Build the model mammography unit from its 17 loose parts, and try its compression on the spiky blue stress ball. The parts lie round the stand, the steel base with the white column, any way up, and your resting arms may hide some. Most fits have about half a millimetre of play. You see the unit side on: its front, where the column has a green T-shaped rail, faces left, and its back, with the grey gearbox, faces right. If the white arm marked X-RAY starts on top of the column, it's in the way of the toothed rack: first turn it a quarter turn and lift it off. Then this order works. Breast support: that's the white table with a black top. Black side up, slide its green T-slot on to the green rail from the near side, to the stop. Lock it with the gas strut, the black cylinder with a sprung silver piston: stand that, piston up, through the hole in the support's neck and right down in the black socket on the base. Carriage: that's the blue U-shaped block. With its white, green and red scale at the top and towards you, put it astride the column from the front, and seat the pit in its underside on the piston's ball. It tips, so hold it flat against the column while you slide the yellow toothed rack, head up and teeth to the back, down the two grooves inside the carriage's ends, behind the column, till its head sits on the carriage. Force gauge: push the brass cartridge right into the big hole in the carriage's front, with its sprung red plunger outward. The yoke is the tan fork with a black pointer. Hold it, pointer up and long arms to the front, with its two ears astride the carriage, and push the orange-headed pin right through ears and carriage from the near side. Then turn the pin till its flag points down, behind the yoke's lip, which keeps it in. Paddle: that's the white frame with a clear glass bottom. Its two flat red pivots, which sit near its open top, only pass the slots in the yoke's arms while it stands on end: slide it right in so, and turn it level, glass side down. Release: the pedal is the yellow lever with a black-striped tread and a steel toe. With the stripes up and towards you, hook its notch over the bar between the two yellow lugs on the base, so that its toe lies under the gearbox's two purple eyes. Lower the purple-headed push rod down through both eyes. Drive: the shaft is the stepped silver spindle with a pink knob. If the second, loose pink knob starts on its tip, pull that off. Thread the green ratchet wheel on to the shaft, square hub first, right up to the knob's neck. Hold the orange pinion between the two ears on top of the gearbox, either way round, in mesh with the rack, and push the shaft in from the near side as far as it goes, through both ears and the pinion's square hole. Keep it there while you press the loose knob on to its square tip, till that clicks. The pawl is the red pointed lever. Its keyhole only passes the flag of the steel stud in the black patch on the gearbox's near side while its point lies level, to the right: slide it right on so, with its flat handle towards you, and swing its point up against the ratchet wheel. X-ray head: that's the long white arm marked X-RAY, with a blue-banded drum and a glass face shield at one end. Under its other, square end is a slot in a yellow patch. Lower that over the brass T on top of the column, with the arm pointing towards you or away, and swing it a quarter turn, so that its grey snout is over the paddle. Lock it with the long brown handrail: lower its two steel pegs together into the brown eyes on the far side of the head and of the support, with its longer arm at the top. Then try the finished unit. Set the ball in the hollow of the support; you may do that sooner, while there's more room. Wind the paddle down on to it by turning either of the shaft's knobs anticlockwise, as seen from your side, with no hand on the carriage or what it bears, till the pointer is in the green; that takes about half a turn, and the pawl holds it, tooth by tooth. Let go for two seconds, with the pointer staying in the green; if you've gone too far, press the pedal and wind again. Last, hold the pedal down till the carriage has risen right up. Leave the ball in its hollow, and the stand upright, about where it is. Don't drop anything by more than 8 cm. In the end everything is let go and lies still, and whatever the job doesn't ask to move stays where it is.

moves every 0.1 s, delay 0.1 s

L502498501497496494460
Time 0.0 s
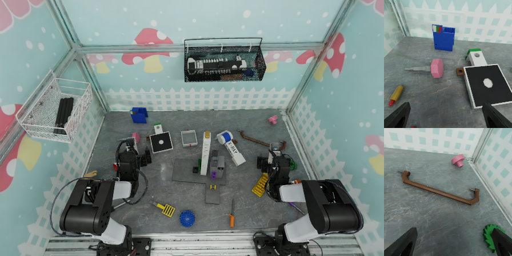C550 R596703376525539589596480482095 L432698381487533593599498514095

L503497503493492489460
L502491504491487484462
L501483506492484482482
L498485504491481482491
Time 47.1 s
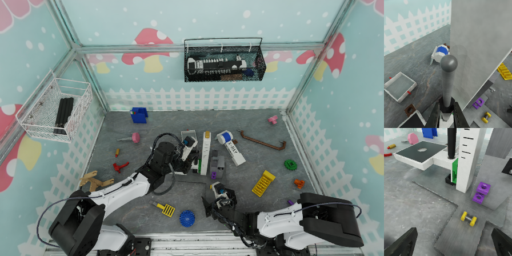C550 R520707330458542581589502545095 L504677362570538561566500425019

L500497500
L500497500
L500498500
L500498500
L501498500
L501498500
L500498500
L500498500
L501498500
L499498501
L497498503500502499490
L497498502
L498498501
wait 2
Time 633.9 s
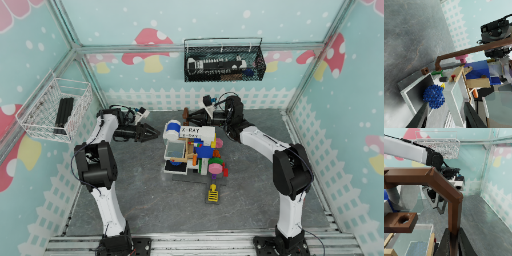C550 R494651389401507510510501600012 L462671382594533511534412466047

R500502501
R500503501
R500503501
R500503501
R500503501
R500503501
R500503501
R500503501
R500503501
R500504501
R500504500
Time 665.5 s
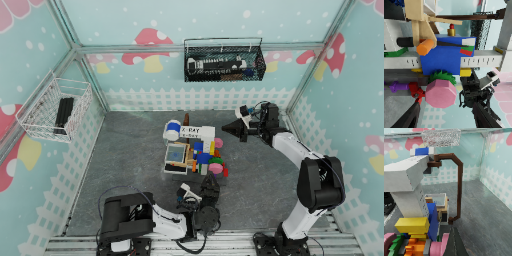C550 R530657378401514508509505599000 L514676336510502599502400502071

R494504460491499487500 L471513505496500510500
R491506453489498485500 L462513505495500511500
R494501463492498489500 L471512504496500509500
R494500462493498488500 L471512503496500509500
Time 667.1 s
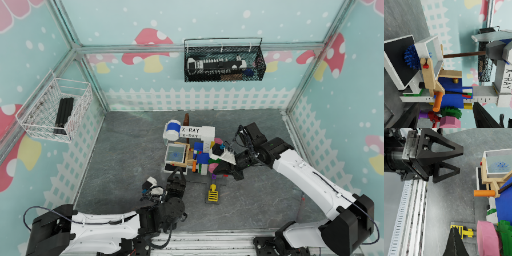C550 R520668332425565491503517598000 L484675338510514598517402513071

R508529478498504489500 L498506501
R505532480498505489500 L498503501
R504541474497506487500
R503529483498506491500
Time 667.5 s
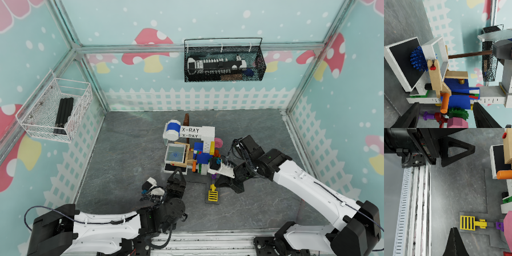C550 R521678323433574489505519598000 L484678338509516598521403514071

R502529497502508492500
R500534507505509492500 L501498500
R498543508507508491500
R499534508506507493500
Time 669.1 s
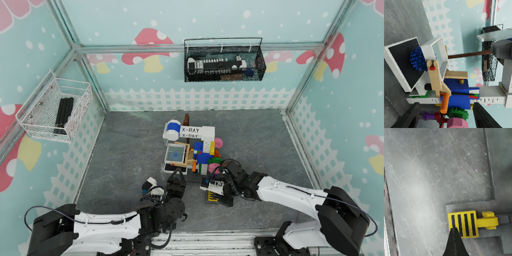C550 R521709326450586508521503598000 L484678338509515598521403513071

R504514501
R503510500
R503508499
R503506499
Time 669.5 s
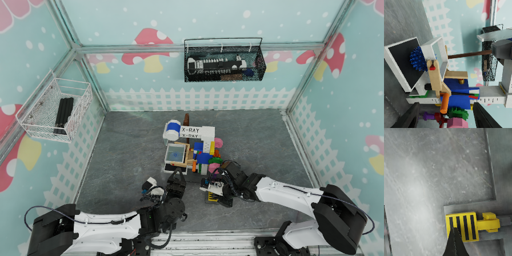C550 R521711327451586509521501598000 L484678338509515598521403513071

R504506498
R504506498
R504506497
R504505498
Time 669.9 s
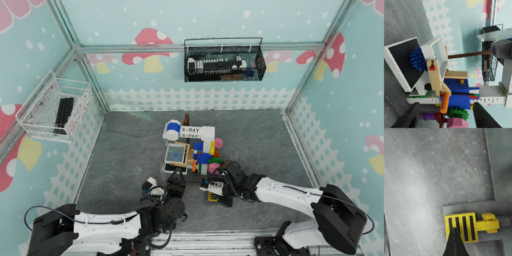C550 R521712327451586510521501598000 L484678338509515598521403513071

R502503499
hold
hold
hold
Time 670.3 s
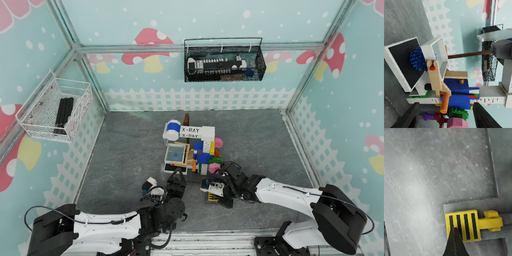C550 R522713327451587510522501597000 L484678338509515598521403513071

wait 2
R500502499
R500504500
R500506500
R499507500
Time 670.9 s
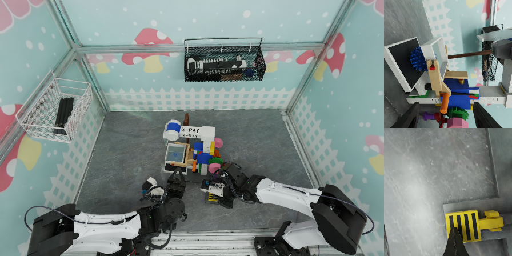C550 R522713327451587510522501597000 L484677338509515598521403513071

R499508500
R499509500501500500500
R499508501
R499509501
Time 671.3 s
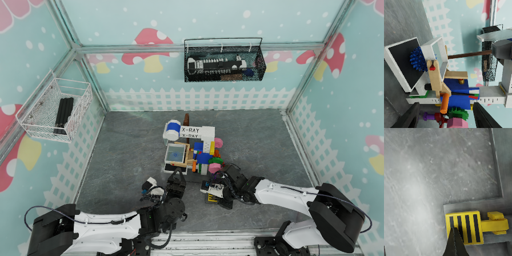C550 R522715327451586511522501598000 L484677338509515598521403513071

R501511501
R503514500
R505514499499500497500
R506514497499500496500
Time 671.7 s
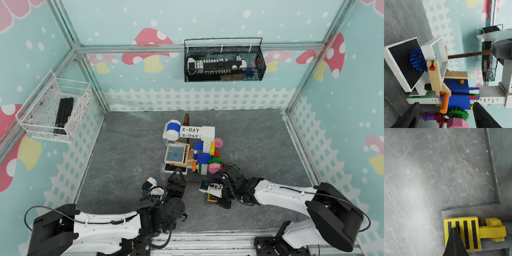C550 R520715328448584512522499598000 L484677338509515598521403513071

R508514496498501495500
R509514496498501495500
R509514495497501494500
R509514495497501494500
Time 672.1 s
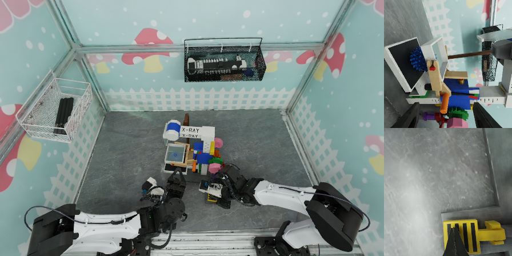C550 R519715328446583513521498598000 L484677338509515598521403513071

R509513495497501494500
R510513495497501494500
R510513495497501494500
R510513495497501494500
R510513495497501494500
R510513495497501494500
R510513495497501494500
R510513495497501494500
R510513495497501494500
R510513495497501494500
R510513495497501494500
R510513495497501494500
R510513495497501494500
R510513495497501494500
R510513495497501494500
R510513495497501494500
R510513495497501494500
R510513495497501494500
R510513495497501494500
R510513495497501494500
R510513495497501494500
R510513495497501494500
R510513495497501494500
R510513495497501494500
R510513495497501494500
R506508497498500496500
R503503499499500498500
R504506499
R506508498498500497500
R507510498498500496500
R508513497498501495500
R510515497497501494500
R511517496497501494500
R512517496497501493500
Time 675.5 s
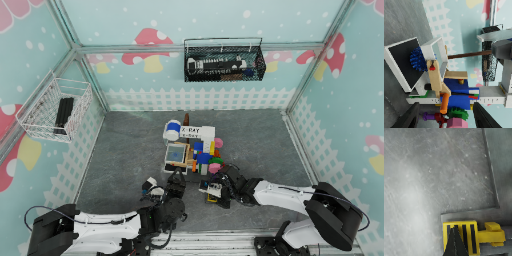C550 R519715328446583513521498598000 L484677338509515598521403513071

R512516495497501493500
R513516495496501493500
R513516495496501493500
R513516495496501493500
R513516495496501493500
R513516495496501493500
R513516494496501493500
R512516494496501493500
R513516494496501493500
R513516495496501493500
R513516495496501493500
R513516495496501493500
R513516495496501493500
R513516495496501493500
R512516494496501493500
R512516494496501493500
R513516495496501493500
R513516495496501493500
R513516495496501493500
R513516494496501493500
R513516495496501493500
R513516495496501493500
R513516494496501493500
R512516494496501493500
R513516494496501493500
R513516495496501493500
R513516495496501493500
R513516495496501493500
R513516495496501493500
R513516494496501493500
R500500500500500500500
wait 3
R502497500500501498500
R502492499500501496500
R502492499499500490500
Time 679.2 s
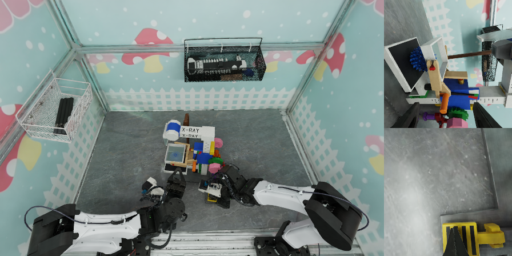C550 R519715328446583514521498598000 L484677338509515598521403513071

R503492499499499483500
R503494499498499479500
R505497499498499477500
R509498498497499475500
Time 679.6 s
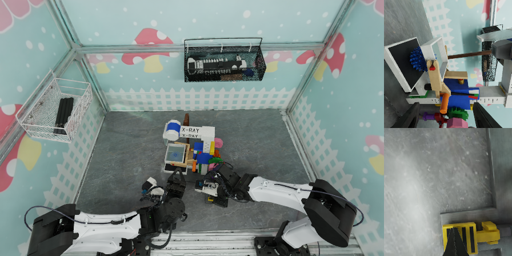C550 R518714328459590513520495598000 L484677338509515598521403513071

R510498498497500475500
R510497498497500475500
R511496497498500475500
R512496496497499474500
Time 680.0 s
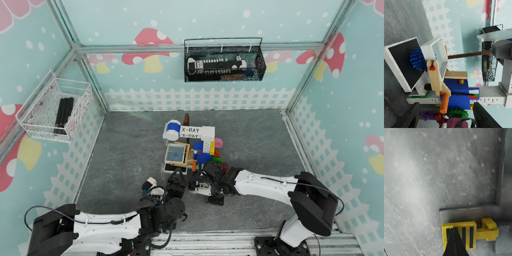C550 R519715328481598510516493598000 L484677338509515598521403513071

R513495495497499474500
R513495496497499474500
R513494496498500481500
R512493496498501488500
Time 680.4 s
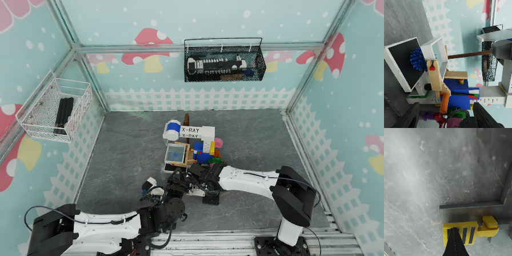C550 R519715328504600509512491599000 L484677338509515598521403513071

R511493497499501493500
R506492498499501496500
R502493500
R501493500
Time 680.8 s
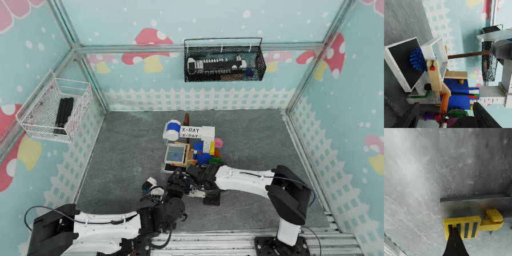C550 R522715327511599508512491599000 L484677338509515598521403513071

R500494500
R501497499
hold
hold
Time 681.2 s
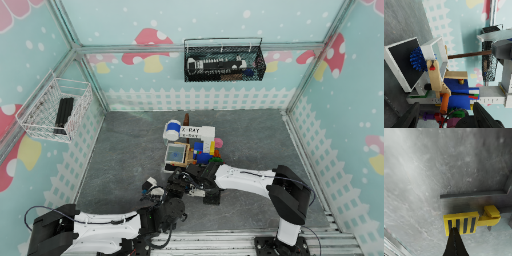C550 R522714327512599507513491599000 L484677338509515598521403513071

hold
R498502501
R497505501
R497508501500499499500
R497510501
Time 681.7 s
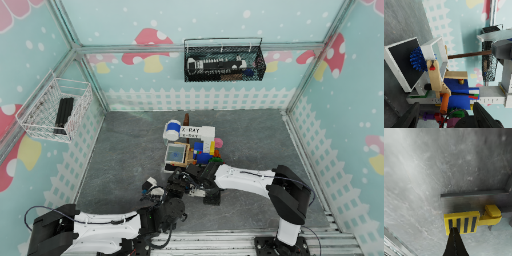C550 R522714327513599507513492599000 L484677338509515598521403513071

R496510501
R496509502501499500500
R496509502
R497511501501499499500
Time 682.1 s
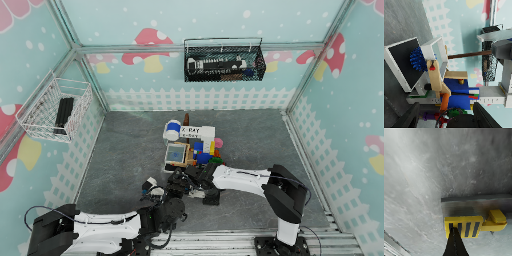C550 R522716327515599506512492599000 L484677338509515598521403513071

R497513501
R497515501500499498500
R498515501
R498514501
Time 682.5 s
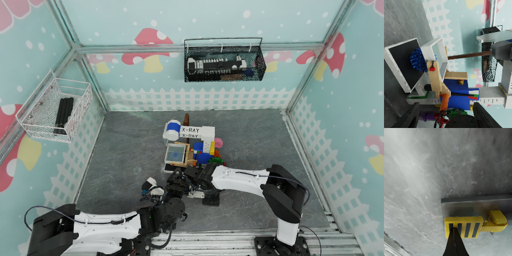C550 R522716327516598507511492599000 L483677338508515598521403513071

R498514501
R498514501 L502501500
R498514501 L502501500
R498514501 L502501499
R498514501
R498514501
R498514501
R498514501
R498514501
R498514501
R498514501
R498514501
R498514501
R498514501
R498514501
R498514501
R498514501
R498514501
R498514501
R498514501
R498513501
R498514501
R498514501
R498514501 L494500501
R498514501 L487500502
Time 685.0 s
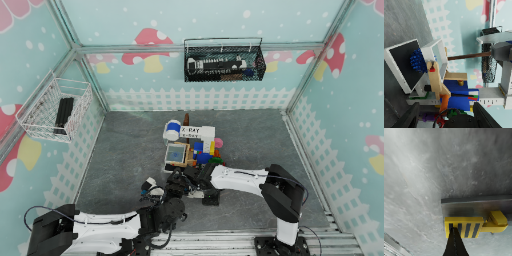C550 R522716327517598506511492599000 L483677338508515598520403513071

R498514500 L475500503
R498515500 L467501504500497501500
R498515500 L470502504500496503500
R499516500 L474504503500496504500
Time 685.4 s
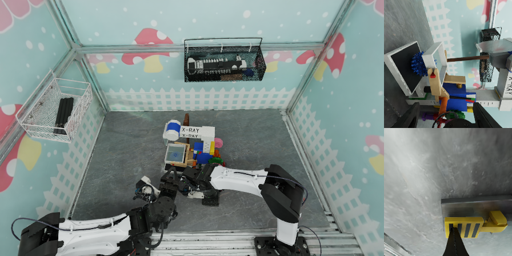C550 R522716327518598507510491599000 L478676339513515598517402513071

R499517499 L477506503499496505500
R499518499 L476506503499496504500
R499518499 L478504502500496504500
R499519499 L480505502500496504500
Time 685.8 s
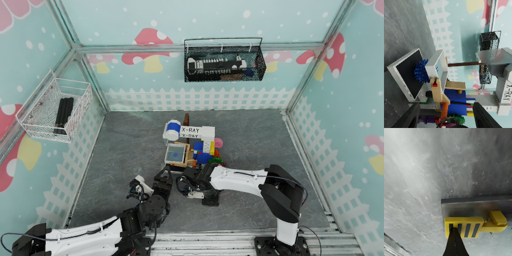C550 R522716327518598507510491599000 L473676339513515598517402513071

R499520499 L482506502499496504500
R499522498 L482504502499495504500
R499522498 L484504502499495503500
R499523498 L487505502499495504500
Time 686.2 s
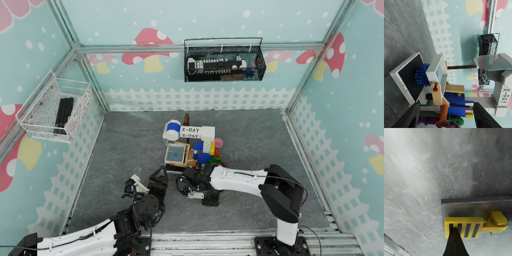C550 R522717327518598508510490599000 L469676340514515598517402512071

R500523497 L489506502500495504500
R502519497 L490504501500495503500
R502519497 L490503502500494502500
R502519497 L490501502500494501500
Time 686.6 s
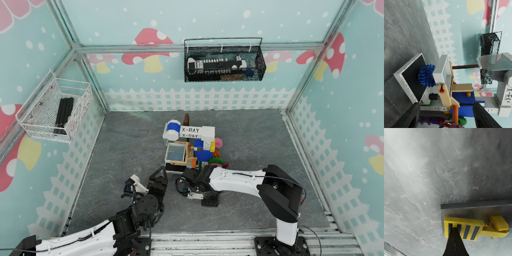C550 R521718327518598509510489599000 L469677340514516598519403513071

R502519497 L490501502501494501500
R502519497 L490500502501494501500
R502519497 L492500501501495501500
R502519497 L494500501500496500500
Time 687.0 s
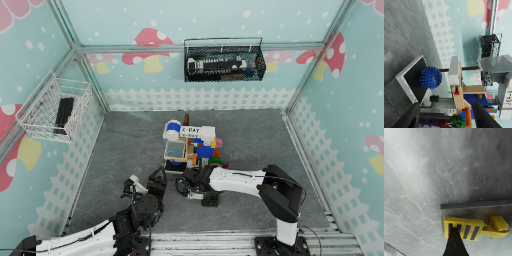C550 R521718327518598509510489599000 L467677340512516598520403513071

R502519497 L497500501
R502519497
R502519497
R502519497
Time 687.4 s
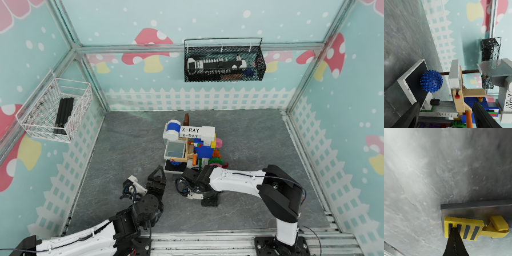C550 R521718327518598509510489599000 L466677340509516598520403514071

R502519496
R502519496
R502519497
R502519497
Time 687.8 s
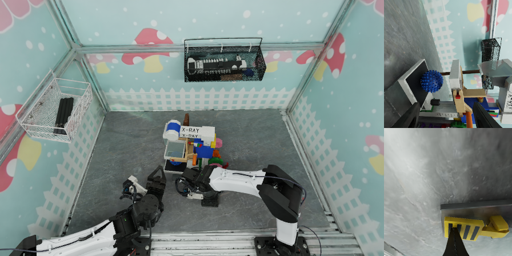C550 R521718327518598509510489599000 L466677340509516598520403514071

R502519497 L501498500
R502519496 L501498500
R502519497 L501498500
R502519497 L501498500
R502519497 L501497500
R502519497 L501497500
R502519496 L501498500
R502519496 L501498500
R502519497
R502519497
R502514497
R502508497
R501504498498501500500
R501500498
R500497499499500501500
R499494499
R499491500
R499488500
R498486500
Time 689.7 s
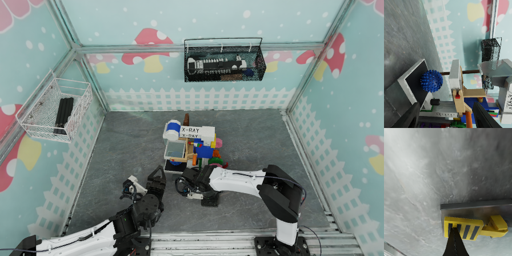C550 R521718327518598509510489599000 L466677340509516598519403514071

R499485499500500501500
R500485499
R501485499
R501487498
